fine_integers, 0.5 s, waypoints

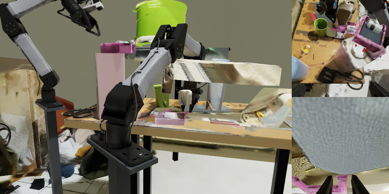R 409 -200 15, -28 -11 -95, 35 -94 1, 29. L 171 149 345, 34 -65 -68, -77 -61 19, 92. Camera -265 -733 238, 63 75 -20, 77 -64 1
40880,-19985,1454,29960,5441,-4598,2888,17052,14873,34454,22839,-9935,8528,9200

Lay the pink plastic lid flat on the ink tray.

40774,-20011,853,29978,5408,-4419,3026,17028,14859,34538,22896,-9952,8542,9200
